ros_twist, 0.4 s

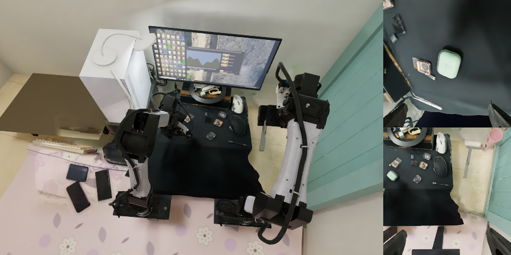R 274 -249 425, 45 0 -89, -1 -100 0, 92. L 398 110 103, 35 -19 -92, -77 49 -40, 91. Camera -131 8 1062, 48 3 -88, 7 -100 1

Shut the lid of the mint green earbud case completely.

right_twist: {linear: {x: 0.000, y: 0.000, z: 0.000}, angular: {x: 0.00, y: 0.00, z: 0.00}}
right_gripper: {position: 0.092}
left_twist: {linear: {x: -0.003, y: 0.004, z: 0.001}, angular: {x: 0.01, y: 0.01, z: 0.02}}
left_gripper: {position: 0.091}
